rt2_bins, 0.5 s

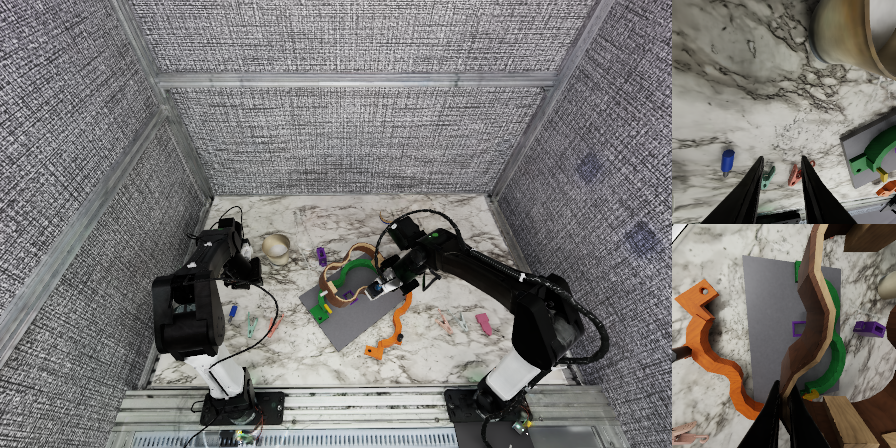R 272 -62 120, 1 43 -90, 80 54 26, 8. L 313 317 72, 6 -18 -98, 17 -97 18, 37. Camera -127 75 880, 64 -1 -77, -1 -100 0

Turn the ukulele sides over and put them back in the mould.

0 143 143 129 186 93 137 255 145 87 156 72 94 158 151
